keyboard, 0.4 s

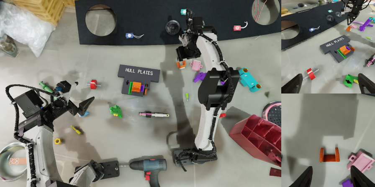R 236 757 450, -5 99 14, 97 1 25, 65. L -232 612 207, 61 39 69, 75 -1 -66, 94. Camera 829, 0 95 31, 100 0 0

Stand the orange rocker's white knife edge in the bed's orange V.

R> x1
